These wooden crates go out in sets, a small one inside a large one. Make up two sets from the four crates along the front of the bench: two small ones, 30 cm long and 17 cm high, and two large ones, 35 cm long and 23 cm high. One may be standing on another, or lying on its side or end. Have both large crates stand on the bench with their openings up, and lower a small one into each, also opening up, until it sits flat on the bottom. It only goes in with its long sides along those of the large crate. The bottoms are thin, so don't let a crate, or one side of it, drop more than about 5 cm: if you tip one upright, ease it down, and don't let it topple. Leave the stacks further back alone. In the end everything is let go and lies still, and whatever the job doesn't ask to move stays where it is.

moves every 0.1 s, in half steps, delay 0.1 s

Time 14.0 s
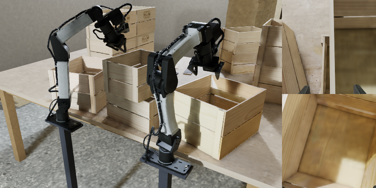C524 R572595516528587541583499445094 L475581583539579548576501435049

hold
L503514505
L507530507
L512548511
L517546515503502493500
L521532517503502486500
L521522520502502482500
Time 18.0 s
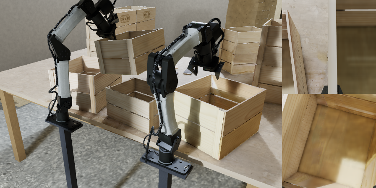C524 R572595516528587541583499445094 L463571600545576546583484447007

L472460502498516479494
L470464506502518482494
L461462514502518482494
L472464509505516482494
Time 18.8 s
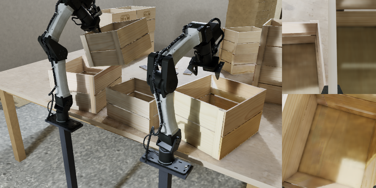C524 R572595516528587541583499445094 L442563611546571553586481452007

L482486510506520491494
L483488514506522491494
L475486520508522490494
L486488514507520488494
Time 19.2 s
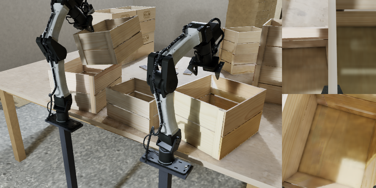C524 R572595516528587541583499445094 L432561616543569558588485454007

L488486518508522490494
L488484522508524487494
L485484532512524485494
L497490531507522486494
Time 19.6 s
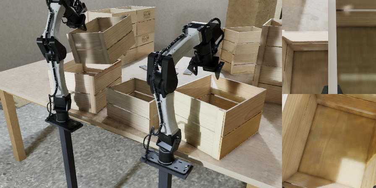C524 R572595516528587541583499445094 L421559621538566564590490458007

L496504541504522488494
L495506549503524486494
L485510563503524483494
L494512559502522484494
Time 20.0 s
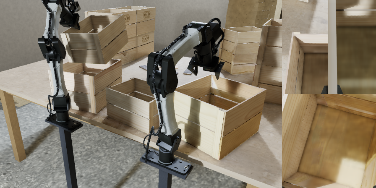C524 R572595516528587541583499445094 L411559624534565568592493461007

L488506557506522484494
L486500551509522482494
L482500546508522480494
L485502546508522480494
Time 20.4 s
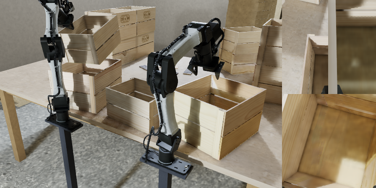C524 R572595516528587541583499445094 L401559630529563572594497465007

L510504539505526479494
L516506535503524479494
L520506530502524477494
L516508528500522476494
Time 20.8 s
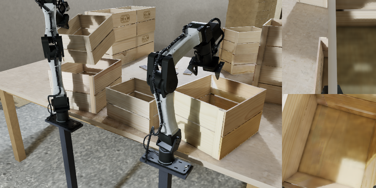C524 R572595516528587541583499445094 L394559634526561575594500467007

L512510528500520476494
L515508529500520476494
L519510528500520476494
L522512529498520475494
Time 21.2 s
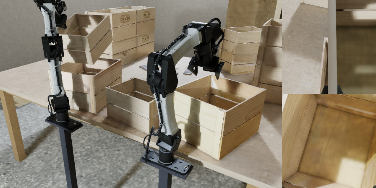C524 R572595516528587541583499445094 L390559635524560576595500470007

L522514529498520475494
L521516527498520475494
L524512525498522475494
L528512524498524475494
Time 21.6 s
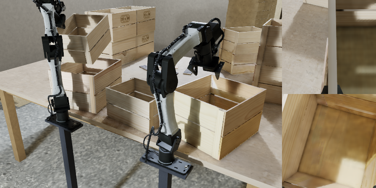C524 R572595516528587541583499445094 L388559636522560577596500472007

L535512523498524475494
L538512520498524475494
L537508516498524475494
L537508516498524475494
